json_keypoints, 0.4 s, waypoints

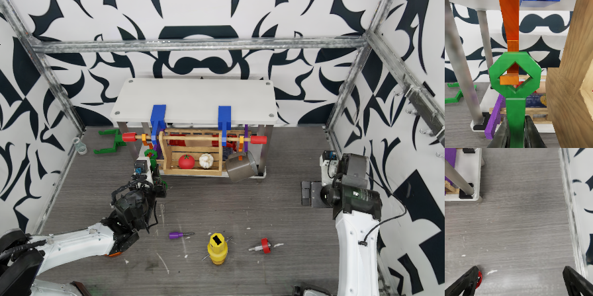R 269 -361 225, 57 -5 -82, -6 -100 2, 93. L 367 133 213, 100 -4 -7, -4 -100 0, 17. Camera -110 -83 889, 63 0 -77, -1 -100 -1
{"right": {"points": [200.4, -355.5, 323.2, 272.2, -305.2, 223.8, 265.3, -417.5, 225.7]}, "left": {"points": [247.5, 138.4, 221.5, 366.3, 114.9, 212.9, 367.9, 151.4, 212.8]}}

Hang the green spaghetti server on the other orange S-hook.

{"right": {"points": [200.2, -355.8, 322.9, 272.0, -305.0, 223.6, 265.1, -417.9, 225.3]}, "left": {"points": [246.0, 139.8, 213.1, 365.1, 124.3, 204.5, 366.0, 144.3, 204.6]}}
